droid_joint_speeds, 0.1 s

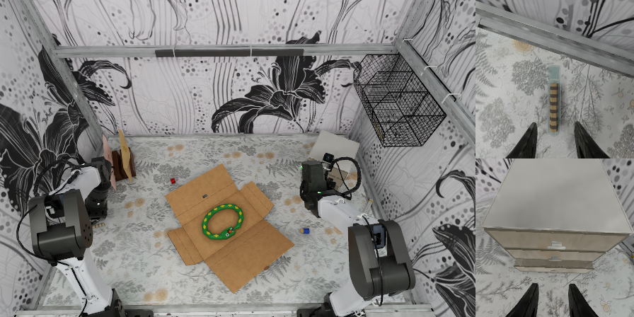R joints 8 92 51 -1 31 22, 422 -337 125, 71 -42 -57, -49 -87 4, 31. L joints 14 112 78 -60 -28 -97, 312 466 66, -17 47 -87, 94 34 0, 39. Camera -117 -38 910, 63 0 -78, -1 -100 0

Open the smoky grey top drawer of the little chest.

[0.00, -0.01, -0.02, 0.05, -0.01, 0.02, 0.66, 0.00, 0.00, 0.00, 0.00, 0.00, 0.00, 0.57]
